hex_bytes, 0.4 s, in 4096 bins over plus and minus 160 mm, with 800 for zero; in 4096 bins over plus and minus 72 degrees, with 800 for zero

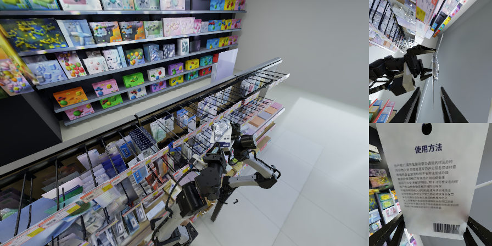R 173 414 473, -58 -81 -8, 79 -54 -29, 90. L 143 442 364, 31 -13 94, -44 -90 2, 40. Camera 1082, 0 64 77, 100 0 0

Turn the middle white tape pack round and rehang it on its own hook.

8068258077F08067FB1A68028047F1806801806A2A
